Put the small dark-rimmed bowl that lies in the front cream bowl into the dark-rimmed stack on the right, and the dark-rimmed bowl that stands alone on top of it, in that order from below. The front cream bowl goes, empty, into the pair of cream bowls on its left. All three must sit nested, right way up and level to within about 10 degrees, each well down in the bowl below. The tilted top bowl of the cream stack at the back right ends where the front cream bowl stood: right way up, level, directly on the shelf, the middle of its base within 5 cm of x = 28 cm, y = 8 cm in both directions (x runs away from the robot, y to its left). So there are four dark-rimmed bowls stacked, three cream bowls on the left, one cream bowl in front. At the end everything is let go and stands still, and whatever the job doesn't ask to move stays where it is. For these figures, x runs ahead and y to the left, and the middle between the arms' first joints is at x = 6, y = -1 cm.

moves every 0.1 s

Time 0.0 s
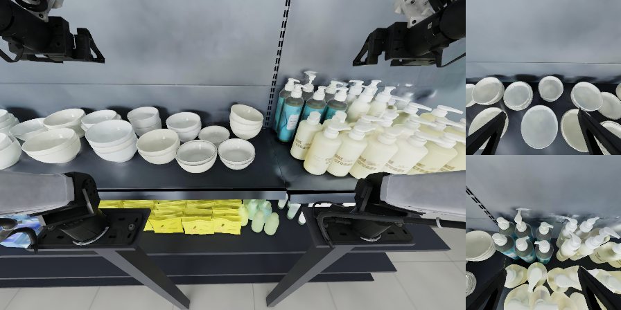C541 R588522364500555583600499500092 L409524362497558582600499505092

R489501504498495500460
R478503508497490499460
R468502510496487498467
R466498510496486497485
R466494509498486496493
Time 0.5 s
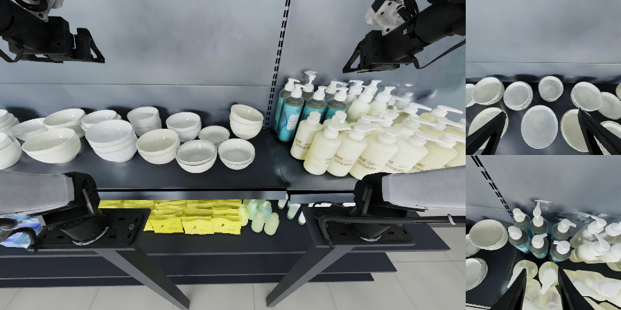C541 R577527368486563576599501516039 L409524362497558582600499505092

R466491509499486496500
R465491507499485495500
R464493506499485495500
R464494504499485495500
R463494503499486495500
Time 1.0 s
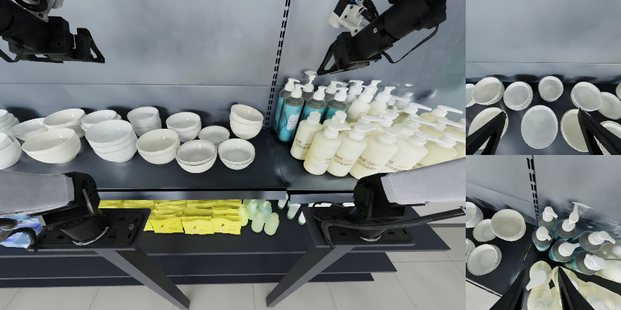C541 R561529369472569567592500539039 L409524362497558582600499505092

R463494503499486494500
R463495502499485494500
R463496500499485493500
R462496499499485493500
R461497498500485493500
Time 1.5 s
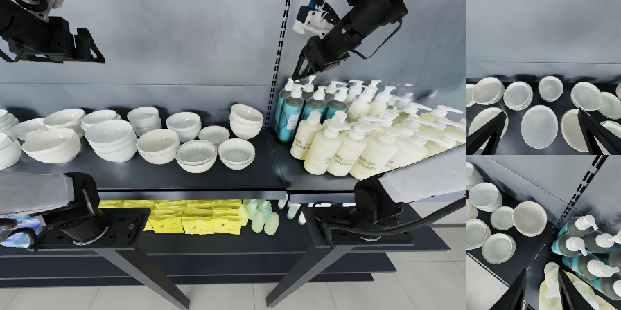C541 R544532368464576554581497559039 L409524362497558582600499505092

R461498497500485493500
R461499494500485492500
R461500494500485491500
R474496498501491494500
R475497497502491494500
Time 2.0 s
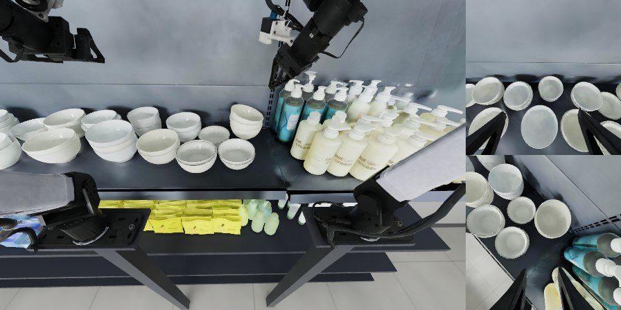C541 R528536364462583541566494575039 L409524362497558582600499505092

R471498494502489493500
R474497495502490495500
R473501495501490493500
R471502492501489492500
R473499494502490494500
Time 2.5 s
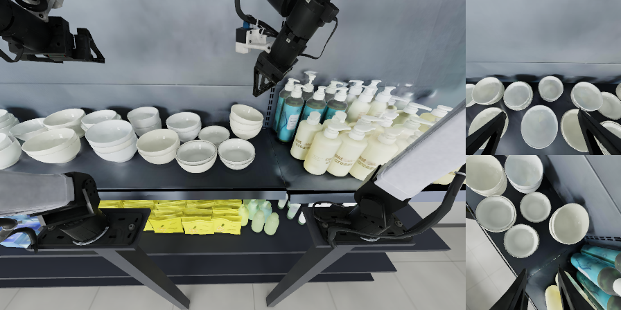C541 R516539360464588532553491584039 L409524362497558582600499505092

R473502493502489493500
R471502490502488492500
R473501491503489493500
R473505490503489492500
R471506489503488491500
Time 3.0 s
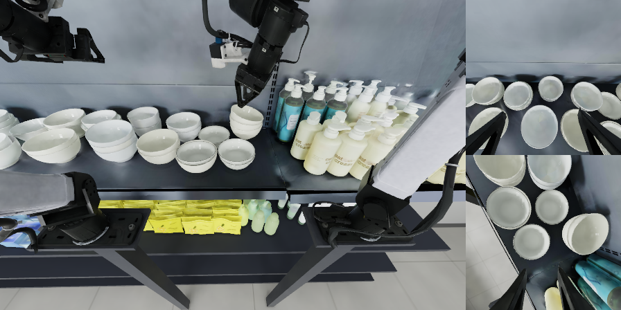C541 R506544354470592525537487592039 L409524362497558582600499505092

R473504490503489493500
R473507488503489492500
R473508485503488491500
R473507486504488492500
R473510485504488492500
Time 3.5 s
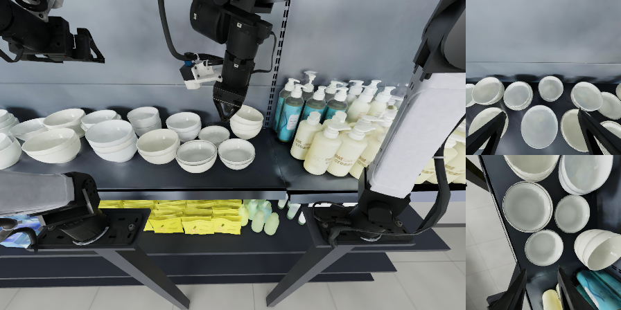C541 R495550346479596519519485597039 L409524362497558582600499505092

R473510483504487491500
R474509483504488492500
R475512481505487492500
R476513481505487492500
R477513481505487492500
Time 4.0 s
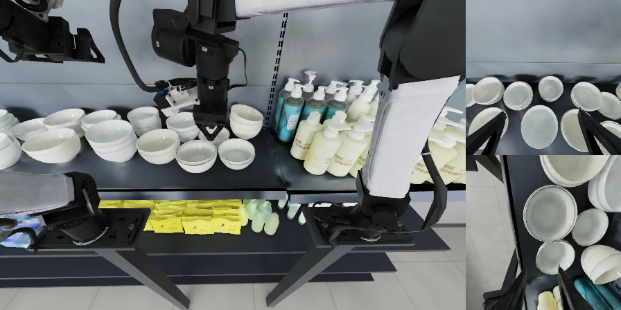C541 R486558336488598518499482598039 L409524362497558582600499505092

R483508489504491495500
R487508493504493496500
R488506496504494497500
R488508495504494497500
R489508495504495498500
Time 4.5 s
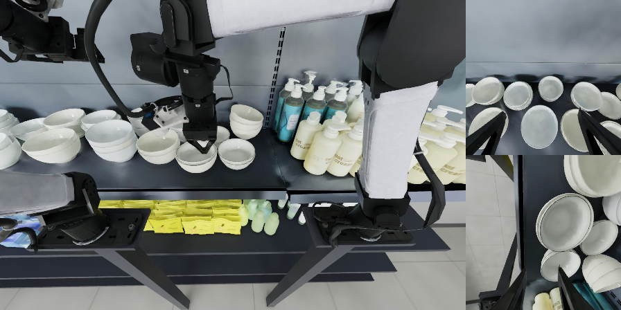C541 R482563331494598518489481598039 L409524362497558582600499505092

R490506496504496499500
R490505498503496499500
R491507498503496498500
R491508498503496498500
R491506497503496499500
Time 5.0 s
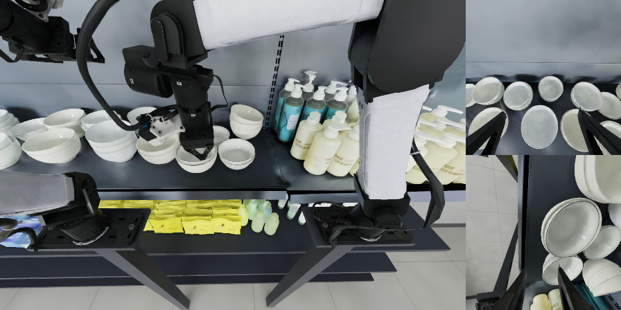C541 R481566329496598519484480597039 L409524362497558582600499505092

R491503498503497500500
R492502500502498500500
R494501501
R493500501
R494498502502498501500
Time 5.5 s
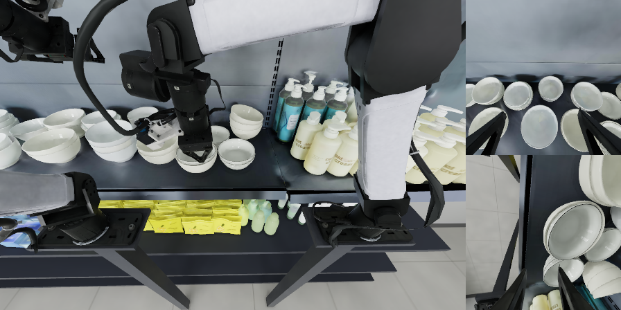C541 R480567328497598520483480597039 L409524362497558582600499505092

R493498502502498502500
R494498501
R496498501
R498499500
R498499501
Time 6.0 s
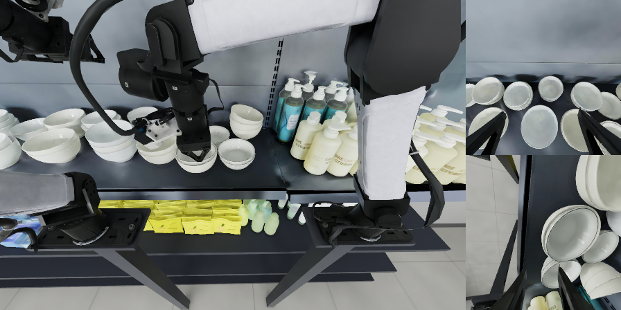C541 R479567329495598521482478596039 L409524362497558582600499505092

hold
hold
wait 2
R495510504501501501500
R491520508502501502500
R494529510502501501500
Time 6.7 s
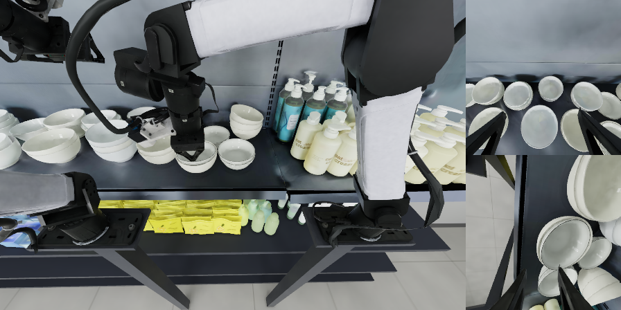C541 R474569330489597524483475595039 L409524362497558582600499505092

R502535509
R508532507500500495500
R509526506500500495500
R511517505500501496500
R511512505499501496500
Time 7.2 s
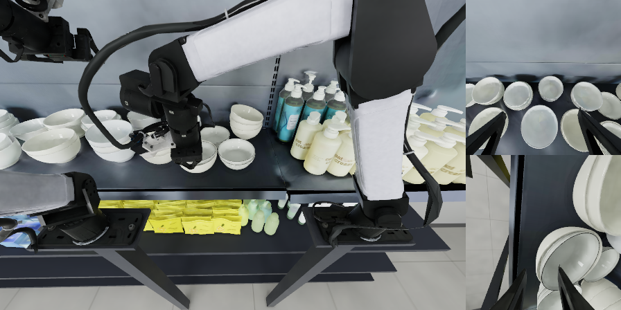C541 R472576331488596525482474595039 L409524362497558582600499505092

R512510504499502496500
R511509504499502496500
R511509503499502497500
R511509503499502497500
R509507503499501497500
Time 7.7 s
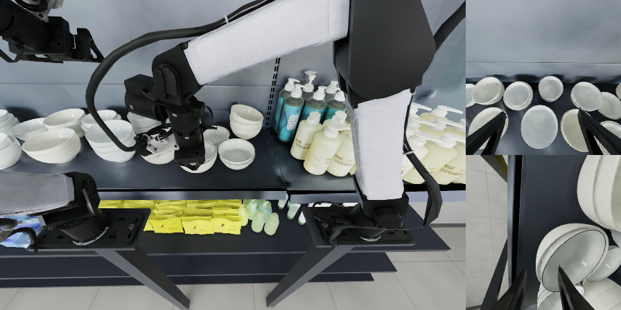C541 R474578332491597524482474595039 L409524362497558582600499505092

R504502502
R502501500500500499462
R502501499500500499462
R502501499500500500486
R500501498
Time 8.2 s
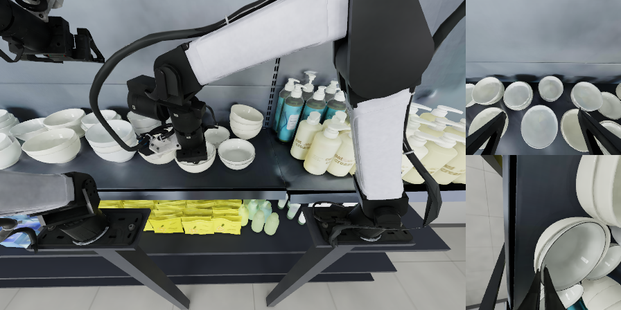C541 R475578333492596525482474595003 L409524362497558582600499505092

R500501497
R500501497
R497497499
R493494501
R492483502
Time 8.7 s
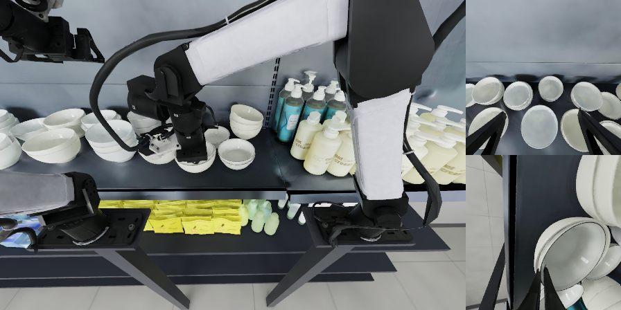C541 R475578333493597525482474595003 L409524362497558582600499505092

R490471503
R490460504
R487450506502500505499
R486458507503500507499
R486472508504501507499
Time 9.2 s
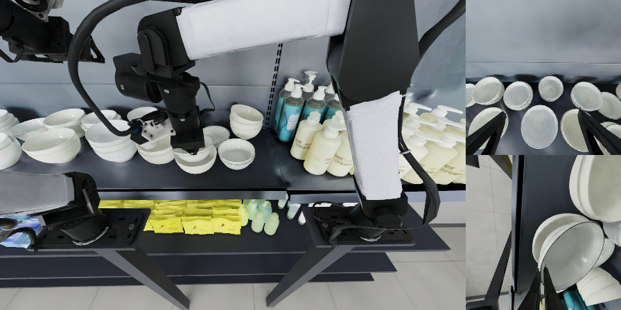C541 R474569332495598522481478596003 L409524362497558582600499505092

R491483507503501505499
R492484506503501504499
R492484506503500504499
R491484507503500505499
R493486506503500504499
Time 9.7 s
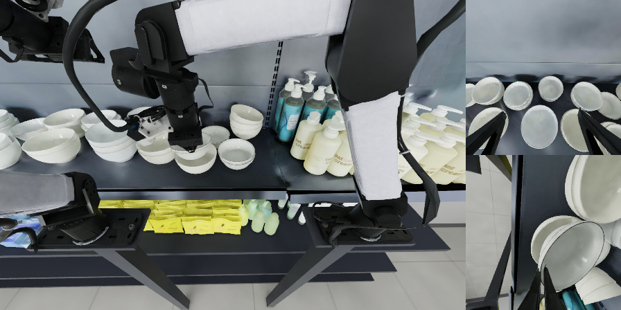C541 R473567332493597522481477596003 L409524362497558582600499505092

R496490505502501503499
R498493504
R500496503
R501498502
R501498502
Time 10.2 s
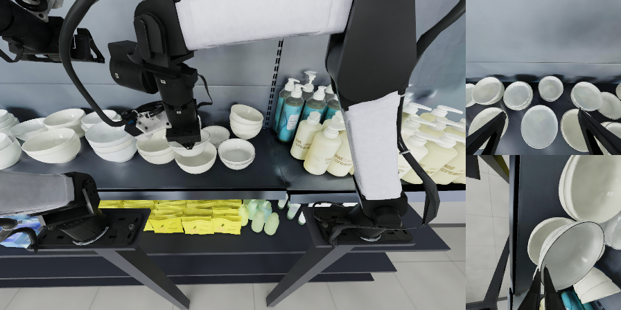C541 R472565333492597523482476595003 L409524362497558582600499505092

R501498501
hold
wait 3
R510496500502505500499
R519493501504511500499
R532493502506519501499
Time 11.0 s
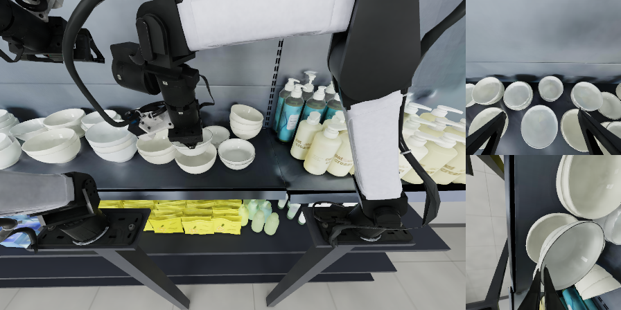C541 R475566334494596526487474596003 L409524362497558582600499505092

R541492503507524502499
R544494505508527503499
R544497507509528503499
R543507509509529503499
R541515509509529502499
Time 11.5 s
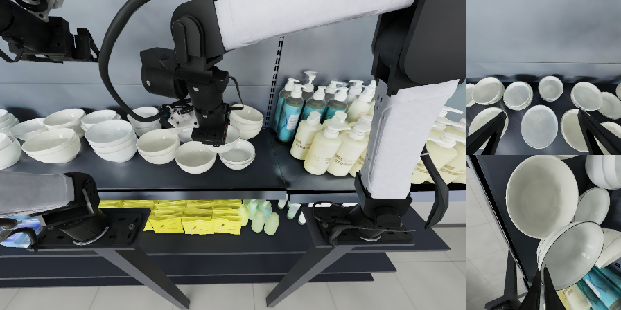C541 R491566336503594535516465592003 L409524362497558582600499505092

R533524508508524502499
R526529507507519501499
R517527504505512501499
R513522502503508500499
R509513501502505500499
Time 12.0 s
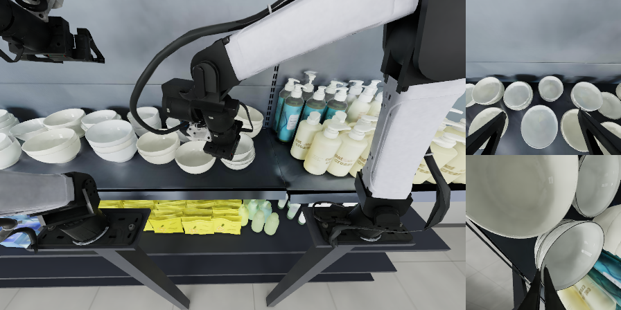C541 R497575338508592539534460585003 L409524362497558582600499505092

R507508499501503500499
R507505499
R507504499
R507504499501501499526
R506504499501501499526
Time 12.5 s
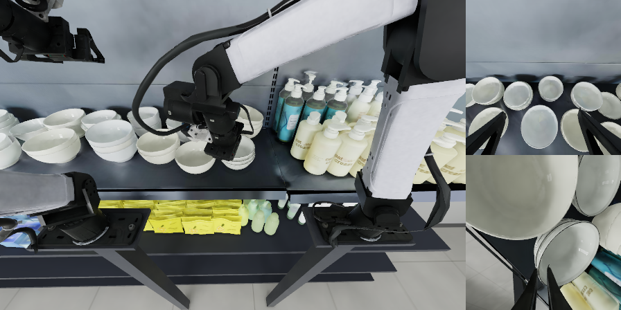C541 R498576338508591541535459584019 L409524362497558582600499505092

R505503498500501499517
R504504497
R503504497
R501503497
R498493497
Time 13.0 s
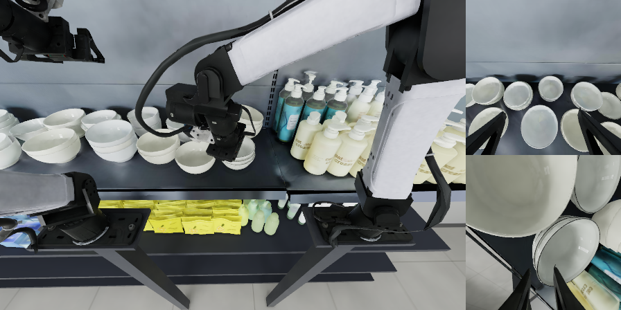C541 R499576338509591541535458584027 L409524362497558582600499505092

R495484497
R485478506500505504500
R472475516501511510500
R467484524501516511511
R468497530499520510511
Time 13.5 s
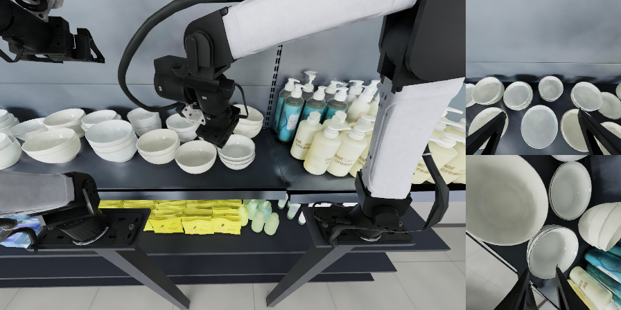C541 R493567343505590543548460578035 L409524362497558582600499505092

R469508532498522509505
R469510531498522509500
R469509530498521510500
R470509530498520510500
R472510528498519510500
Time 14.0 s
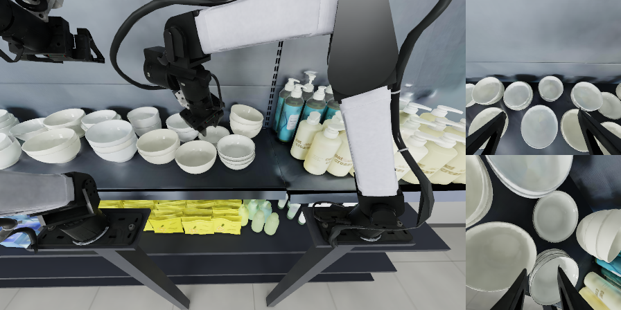C541 R482567357505591542572468561038 L409524362497558582600499505092

R474512527498519509500
R476514524498517508500
R477515523498516508500
R484515515497511505500
R486516513497510504500
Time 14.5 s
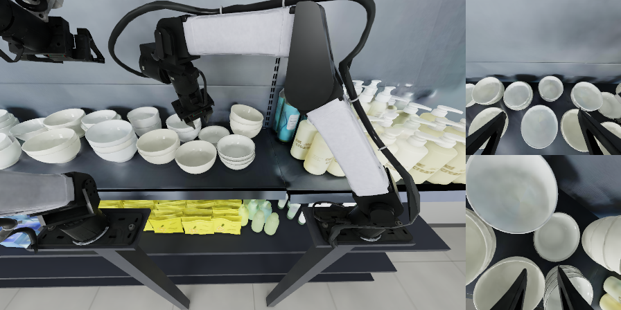C541 R474567366504591542586476545038 L409524362497558582600499505092

R487516512497509504500
R486518513498509504500
R491521510497507502500
R493522508497505501500
R495522506497503500500
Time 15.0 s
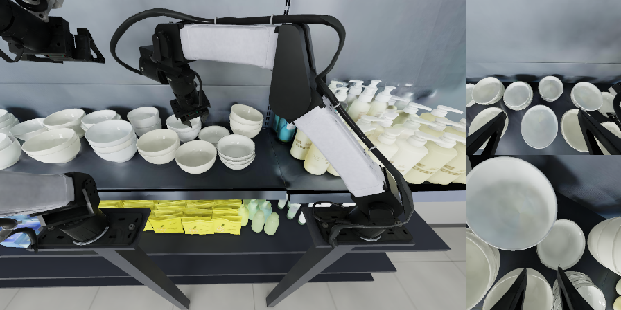C541 R472570370504591541591480537038 L409524362497558582600499505092

R495521506498502500500
R494521506
R494522506498502500500
R496524505497501499500
R497522504497501498500
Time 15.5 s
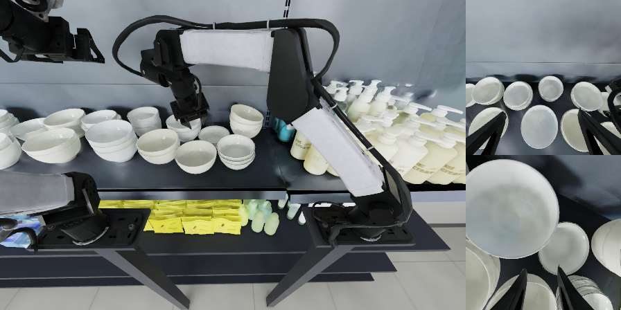C541 R470572371503591542592481535038 L409524362497558582600499505092

R497518503497500498500
R497517502497500498500
R497515501
R498514501
R499513500
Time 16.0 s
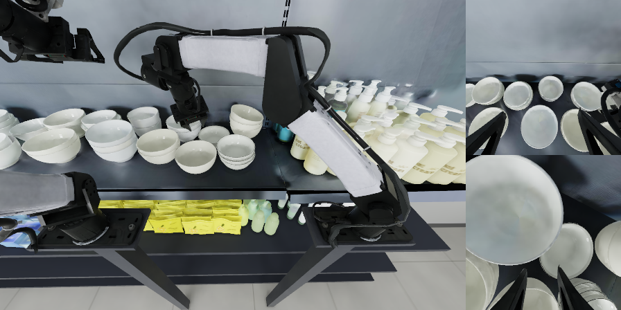C541 R470575372504591540591480535038 L409524362497558582600499505092

R500508500
R499502501
hold
hold
hold
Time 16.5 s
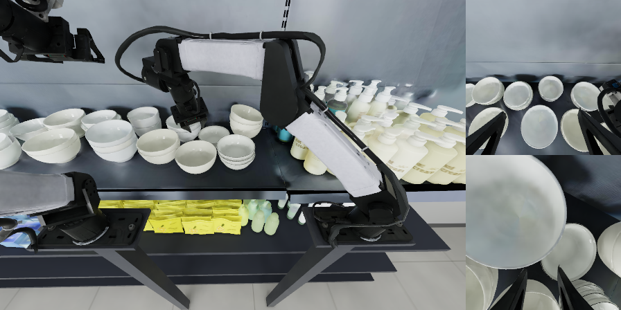C541 R470576372504592539592481535038 L409524362497558582600499505092

hold
R504507498497497499500
R507513497494494498500
R510519496491491496500
R509514496490488497500
R505511497492489498500
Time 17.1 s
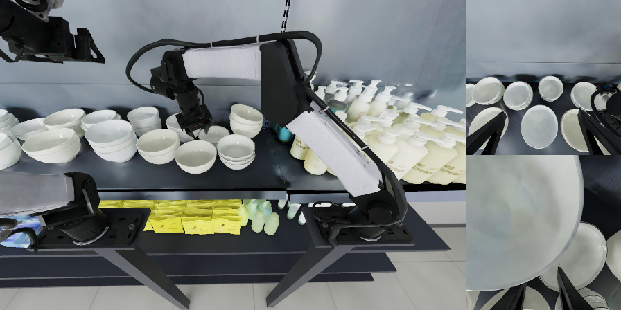C541 R472583372505595531588481543038 L409524362497558582600499505092

R504513496493490499500
R503513497495492499500
R504514496497495499500
R500506499499497500500
R499501499
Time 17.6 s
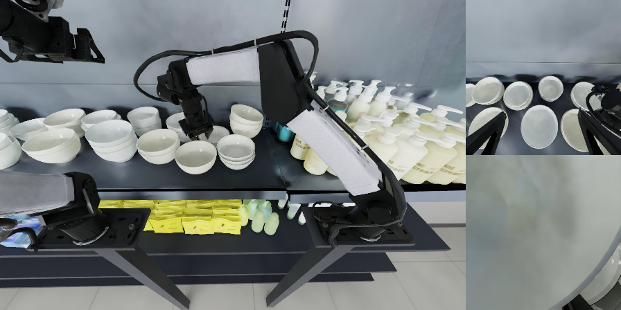C541 R473589373504596527585482549038 L409524362497558582600499505092

R499498499
R498497499
R498499499
R498499499
hold
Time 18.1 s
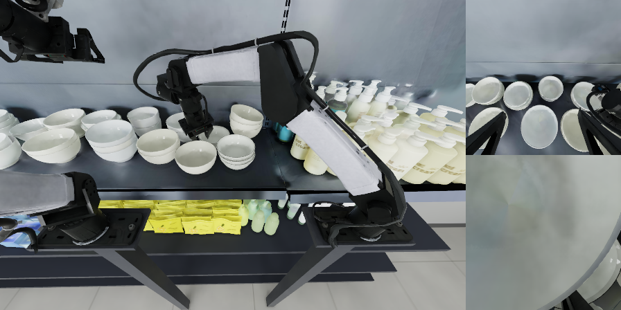C541 R473588373504596527585482549038 L409524362497558582600499505092

hold
hold
hold
R499500499499499500463
R500500499499499500463
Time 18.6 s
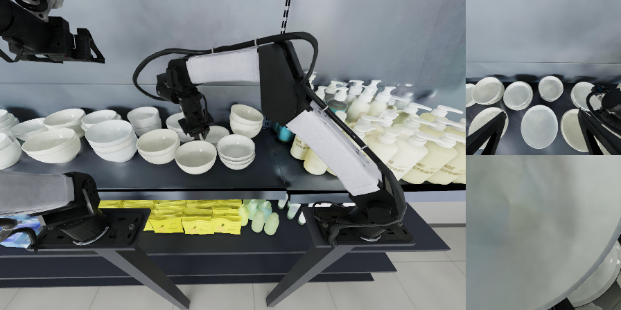C541 R473588373505596528585482550010 L409524362497558582600499505092

R499500499500500500487
R498503498
R498503498
R498503498
R499497496
R499491495
R500479496
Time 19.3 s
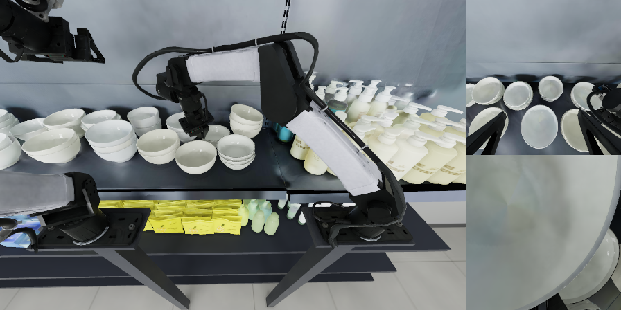C541 R473586373506596528584481550004 L409524362497558582600499505092

R499467497
R497467499
R498469504503500502500
R499472506504500502500
R499472507505501502498
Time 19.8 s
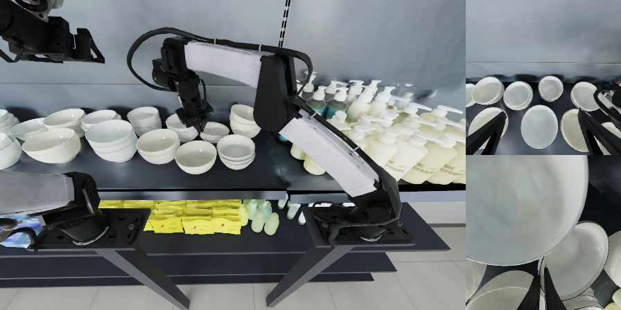C541 R473578371504597522584485551003 L409524362497558582600499505092

R501469506507500503498
R502475506507500502498
R502478506506500502498
R503480506506500501498
R502481506506500501498
R502481505506500501498
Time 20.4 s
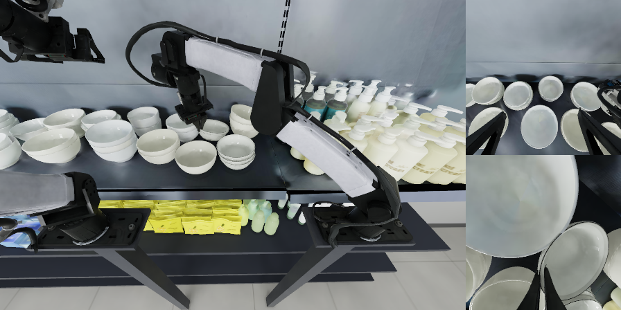C541 R473576371503597523585485551003 L409524362497558582600499505092

R503481506506500501498
R503483506505501501498
R504485505505501500498
R503486503504500501498
R502488502503500501498
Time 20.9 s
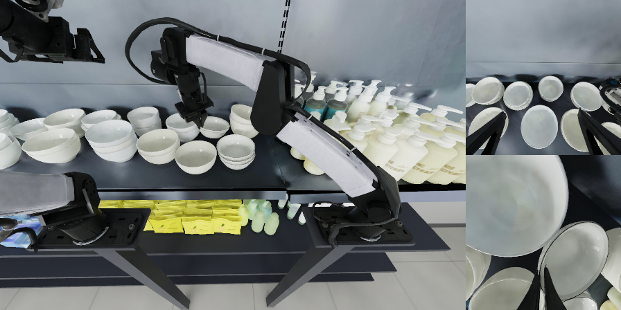C541 R473574372504597526585483551003 L409524362497558582600499505092

R501489501
R501491500
R500496500
R501502499
R500506499
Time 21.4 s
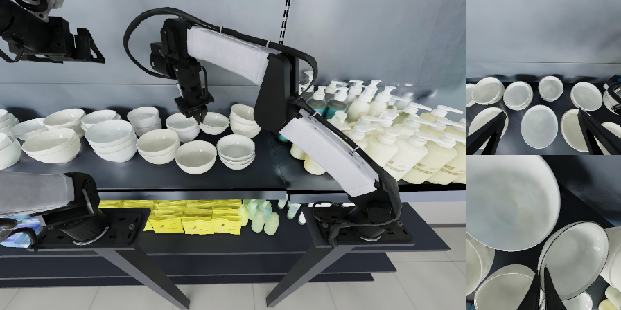C541 R473571372502596528585483550003 L409524362497558582600499505092

R500505499
hold
hold
hold
hold
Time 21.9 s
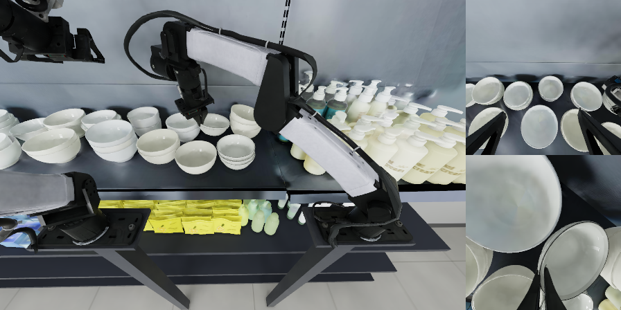C541 R473572372503596528585483550003 L409524362497558582600499505092

hold
R503491492
R507482485500499499498
R509477477501497498498
R507475472503496498498
R508482471504495497498
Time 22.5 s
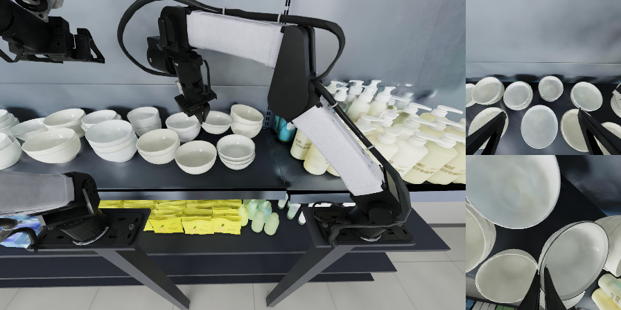C541 R476565365504596528582481554003 L409524362497558582600499505092

R510490472504495496498
R514496474504495494498
R517497475504495494498
R518498476505495494498
R519497476505495494498
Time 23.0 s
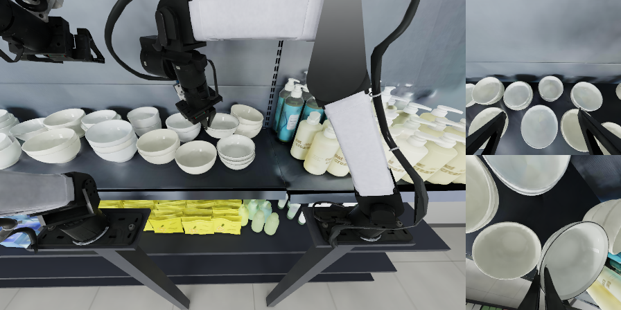C541 R482563353507595532576474560003 L409524362497558582600499505092

R521499477505495494498
R522502478505495495498
R523508480505495495498
R523512482505495494498
R519520486505496495498
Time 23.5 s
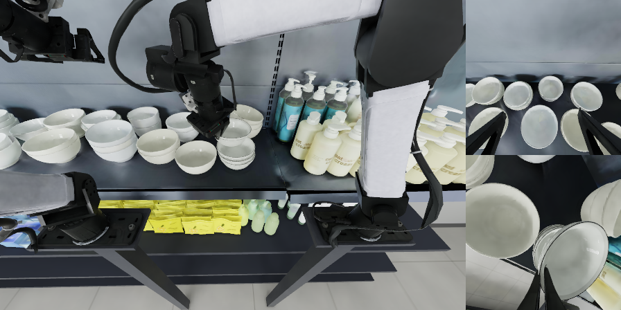C541 R491565343508593537570469564003 L409524362497558582600499505092

R516527490504497495498
R511526495503498495498
R508523498502499496498
R503513501502500497498 L508507501497500495460
R502506501502500497498 L516514503494500491460
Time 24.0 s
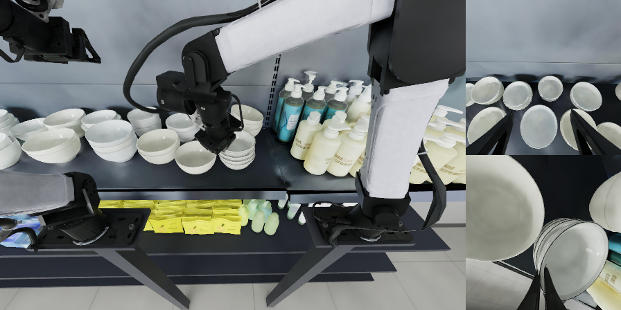C541 R494573341509592538568466565003 L410524362498559581600498504063

R501502501502500498498 L525523503490499485467
R501503501 L530529502487498482485
R501503501 L520523501489497486493
R501503500502499498525 L521525498488495487500
R501503500501499498525 L525529497486495486500
